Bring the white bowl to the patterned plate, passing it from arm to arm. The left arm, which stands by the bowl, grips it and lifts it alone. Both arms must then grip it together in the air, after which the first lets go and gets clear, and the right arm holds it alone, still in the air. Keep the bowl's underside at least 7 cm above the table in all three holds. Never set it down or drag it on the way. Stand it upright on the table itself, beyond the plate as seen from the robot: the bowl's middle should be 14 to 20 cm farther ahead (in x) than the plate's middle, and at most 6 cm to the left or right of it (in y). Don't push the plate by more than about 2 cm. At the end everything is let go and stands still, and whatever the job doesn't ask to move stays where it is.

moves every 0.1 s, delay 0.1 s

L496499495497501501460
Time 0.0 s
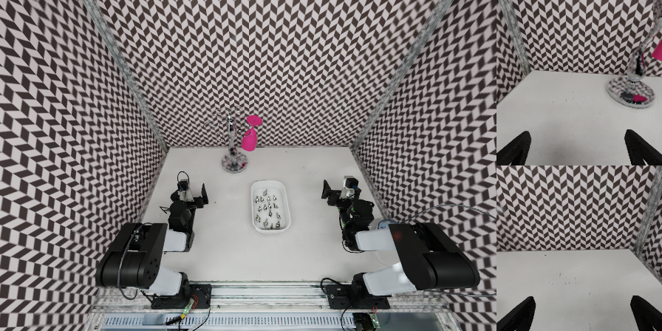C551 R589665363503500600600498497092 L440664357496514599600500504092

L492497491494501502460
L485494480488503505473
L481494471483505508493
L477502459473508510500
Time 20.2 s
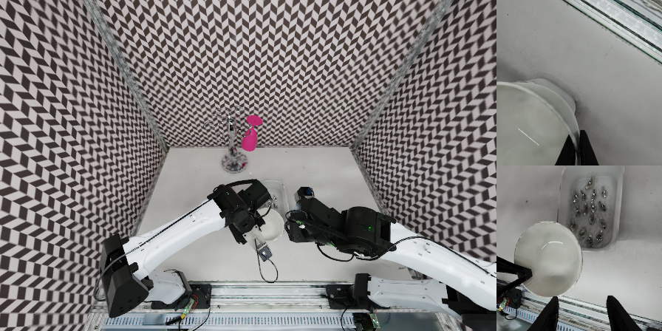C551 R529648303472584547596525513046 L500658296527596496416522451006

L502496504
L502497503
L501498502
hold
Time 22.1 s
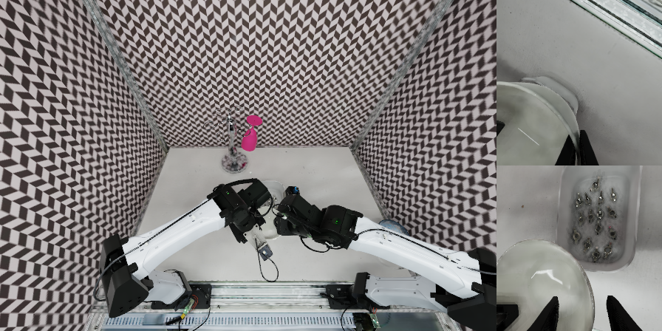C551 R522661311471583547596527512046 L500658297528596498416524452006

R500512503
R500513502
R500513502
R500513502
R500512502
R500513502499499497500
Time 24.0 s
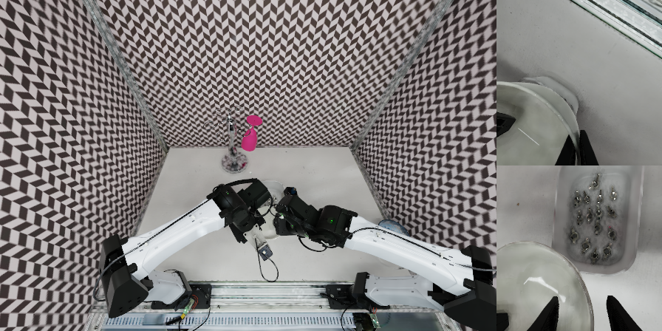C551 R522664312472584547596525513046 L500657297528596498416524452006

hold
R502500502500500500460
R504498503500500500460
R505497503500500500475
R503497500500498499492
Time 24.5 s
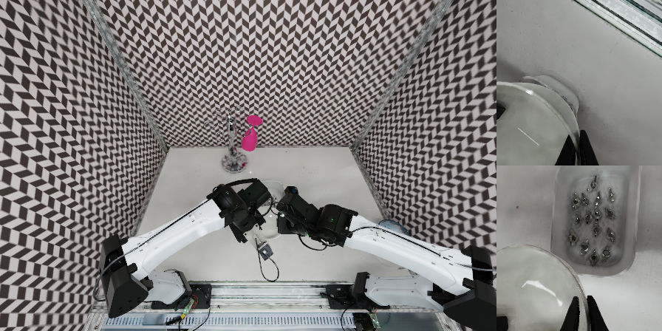C551 R523664314472584548596526510008 L501657298528596500417525451006

R502498497500497498493 L499501497
R502498496500497498493 L498501497
R502498496500497498493 L498501497
R502498496500496498493 L498501496
R502498496500496498493 L498501496
R502498496500496498493 L498501497
R502498496500496498493 L498501497
R502498496500496498493 L499501497
R502498496500496498493 L499501497
R502498496500496498493 L499501496
R502498497500497498493 L498501496
R502498497500497498493 L498501496
R502498497501497498493 L498501497
R502498497501497498493 L498501497
R502498497501497498493 L498501497
R503498498500497498493 L499501497
R503498497500497498493 L498501496
R502498498500497499493 L499501497
R501498498501497499493 L499501497
R501498498501497499493 L499501497
R502498497501497498493 L499501497
R502498497500497498493 L499501497
R502498498500497498493 L499501497
R502498498501497499493 L500501497
R501498498501497499493 L500500498
R501498498501497499493 L500501498
R502498498500497498493 L500500498
R502498497500497498493 L500500498
R502498497500497498493 L500500498499502500536
R501498498501497499493 L500500498499502500536
R500497499 L499501500499500500525
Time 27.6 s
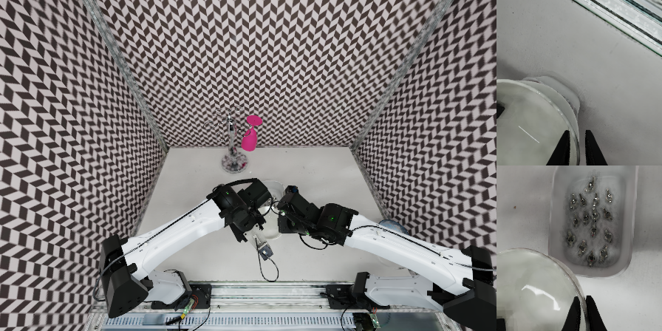C551 R524665313474585546597523513007 L501657297529596499415525453028

R495493503502503505494 L499502501
R494492504502505506494 L499503501499496501500
R494492505502506507494 L499504501499496501500
R494492506502506507494 L497498501498495501500
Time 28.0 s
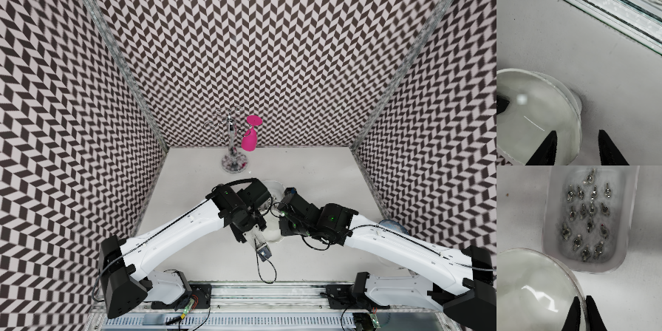C551 R526665312475586544597519517007 L501657297530595498414526456041

R493492506502507508494 L494493502498495502500
R493491505502507508494 L490480502498495502500
R492491505502507508494 L486471501498495502500
R493492506502507508494 L478465504497492503500
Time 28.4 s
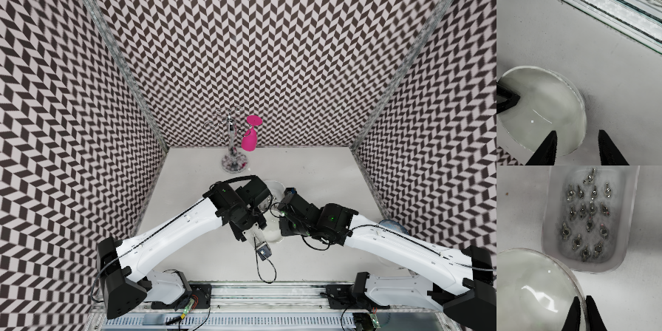C551 R526665312475586544597518518007 L501650297532595500414529457041

R493492506502507508494 L471463505497490504500
R497491512502511508494 L462473513495485505500
R501491517502514508494 L457483519495481505500
R511491529502522508494 L453496525494478505500
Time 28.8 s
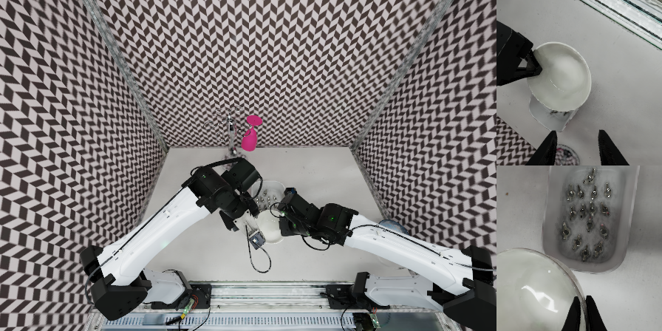C551 R526665312476586544597518517007 L494638302534594504419531451041

R520491540503529508494 L455501528494476504500
R532491550503538508494 L461504528495478503500
R540490556504543507494 L467504526496479502500
R548489558505546506494 L475505521496483502500
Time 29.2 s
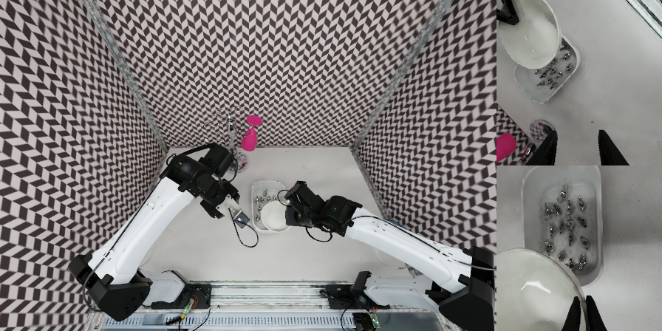C551 R537666323488587548598519491007 L480636312530595510432529433041

R552489557507547506494 L481505518496485501500
R557489552507548506494 L487506514496488501500
R561490548507548505494 L490508511495490502500
R565491543508548504494 L494509507495492502500
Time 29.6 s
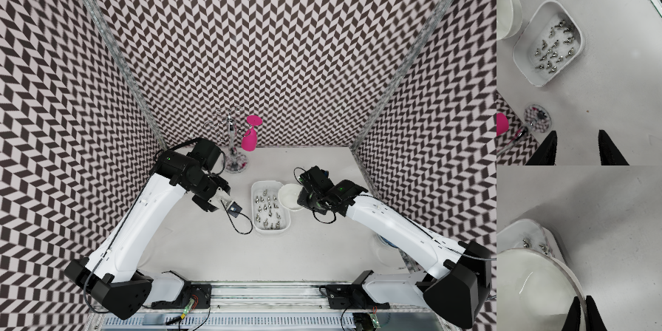C551 R553666336505587549589518458007 L476635315530594513438530427041

R568492539508548503494 L497509506495493502500
R572493533509548503494 L498510505495494502500
R575494529509548502494 L498510505495494502500
R577495522509548501494 L498510505495494502500
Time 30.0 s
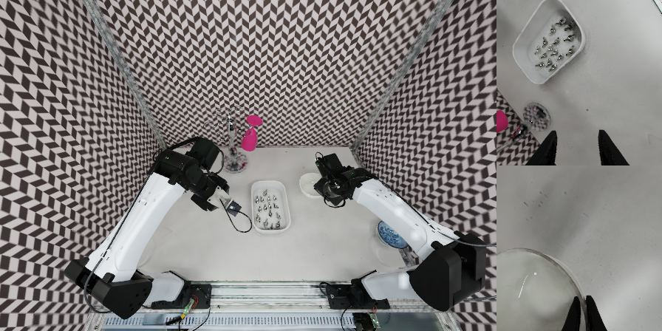C551 R576667346525587542564518425007 L475635316530594514439530427041

R579497518509548500494 L498510504495494502500
R580500511509548499494 L498510504495494502500
R581502506509548498494 L498509504495495502500
R581509499509548497494 L498507503496495501500
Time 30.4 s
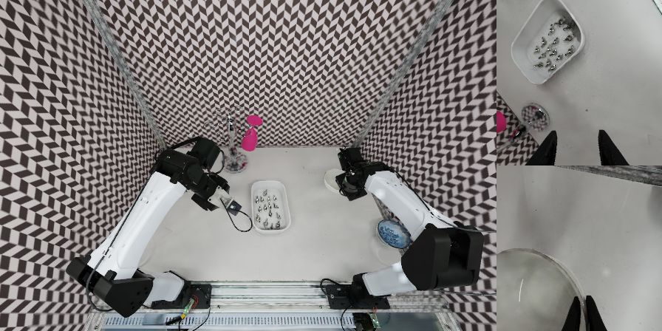C551 R601669349540587528528518406007 L476635316529595513439529426041

R581514494509548497494 L498507503496495501500
R571522493509542496494 L498506503496495501500
R561529494509537495494 L498506502496495501500
R541532498509528495494 L498506502496495501500
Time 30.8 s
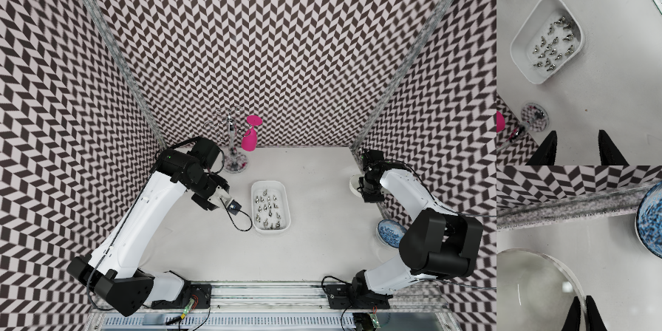C551 R624676344548587510489517402007 L475635317529595512439528426041

R529533501508521495494 L499506502496495501500
R519524506509516494494 L499506502496495501500
R515516509509513494494 L499506502497495501500
R514507510509512493494 L499506502497495501500
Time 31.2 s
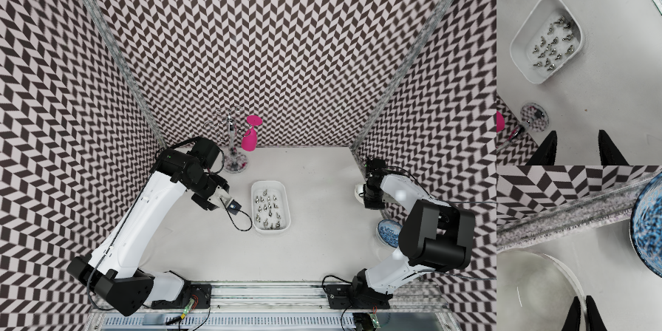C551 R630687342549587503477517404007 L475635316529595512439528426041

R513502508508511493494 L499506502497495501500
R513500506507511494494 L499506502497495501500
R512500504506510494494 L499506502496495501500
R511500503505510494494 L499506502497496501500
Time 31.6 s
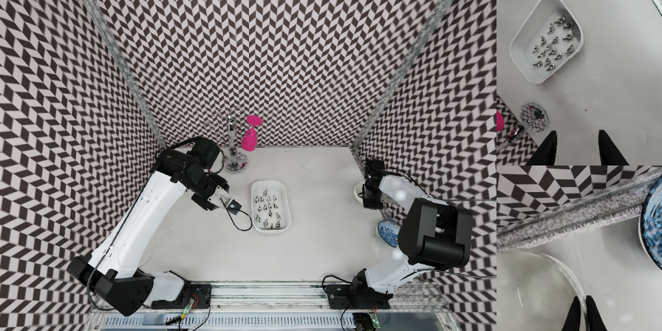C551 R631687343549587505476519405007 L475635317529595512440528425041

R511500503505510495494 L499505502497497501500
R511500503505510495494 L498504501498497501500
R511500503505510495494 L498504501498498501500
R511500503505510495494 L498504501
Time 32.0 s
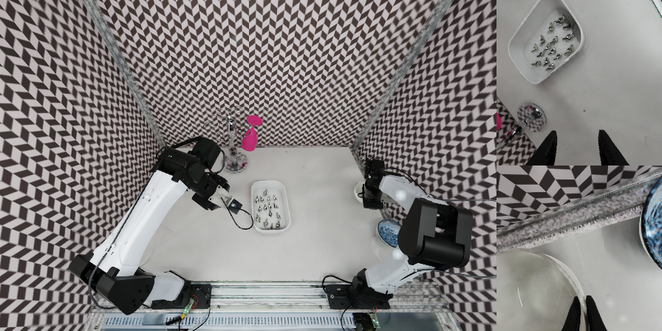C551 R631687343549587505476519405007 L476636317529595511441527424041

R511500503505510495494 L498504501
R511500503505510495494 L498504501
R510500502505509495494 L498504501
R508499502504508496494 L499503501
R505499501503505497494 L499503500
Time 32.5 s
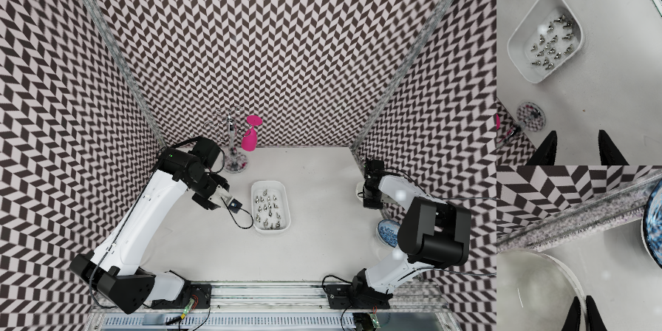C551 R633688344552585505473522406007 L475636317529595511441526423041

R503499500502504499494
R502499500502503499494
R501499500502503499494
R501500500502503499494
R501500499501503499494
hold
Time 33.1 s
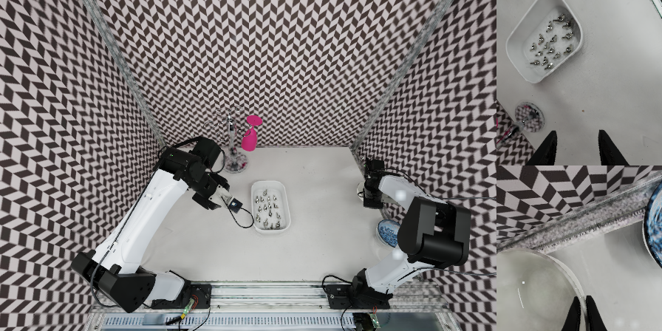C551 R634687344554584505471524407007 L475637317528595511442526423041

hold
R501503499
R500506498
R500507498
R500509498
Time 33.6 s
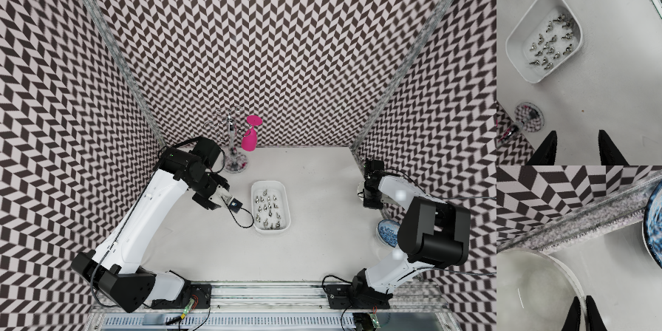C551 R634689344554584504470524407007 L475637317528595510442526423041

R500508499
R501507500
R501508500
R501508500
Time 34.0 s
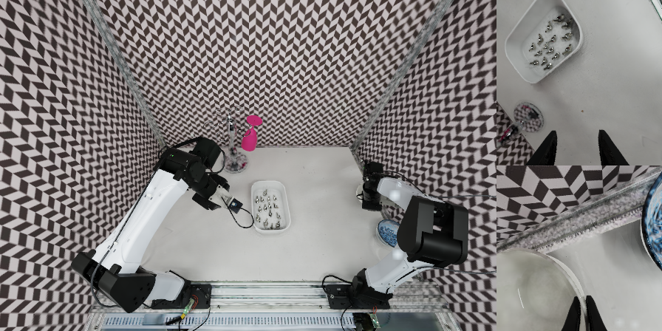C551 R634691343554584504470523407007 L475637317528595510442525423041

R501508500
R501508500
R501508501
R501507501
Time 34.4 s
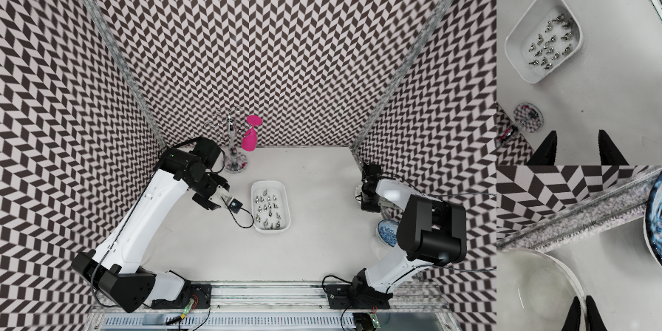C551 R634693343554584504470524407007 L475637317528595510442525423041

R501508501
R501508500
R501508500
R501508500
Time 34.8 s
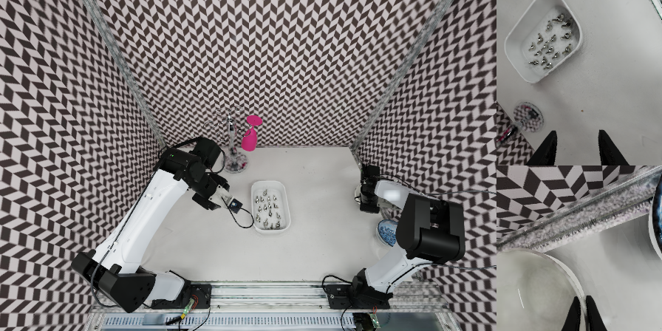C551 R634695344554584505470525408007 L475637317528595510442525423041

R500500500500500500494
R500500500
hold
hold
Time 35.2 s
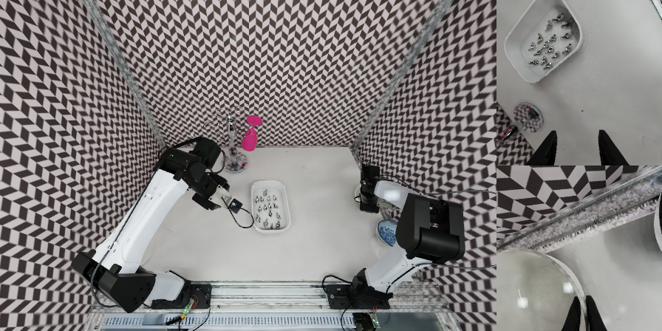C551 R635695344555584505470526408007 L475637317528595510442525423041

R500500499500500500535
R500500499500500500535
R499500499500500500525
R499501498
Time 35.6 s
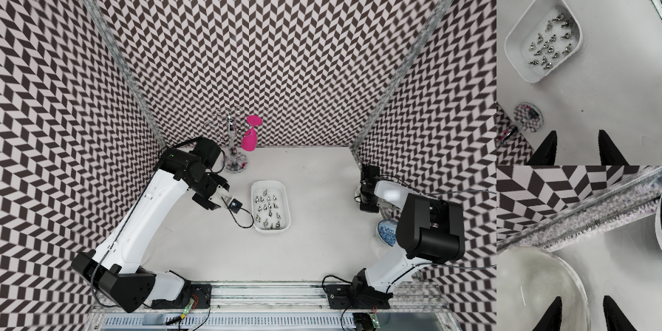C551 R635695344555583506470526408041 L475637317528595510442525423041

R498501498
R498501498
R494495497
R490488496
R481473495
R474458495
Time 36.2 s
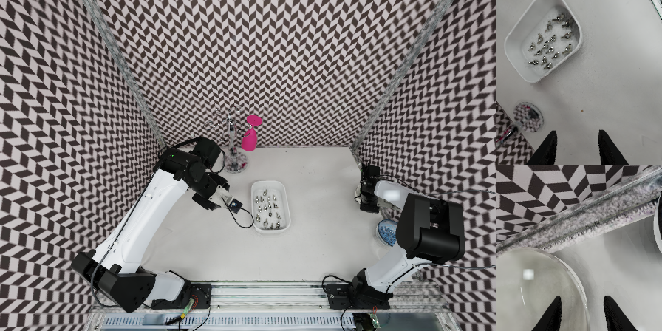C551 R635695344555583505470525408041 L475637317528595510442525423041

R469446496
R468445492
R474458487498502502500
R478470484496502502500
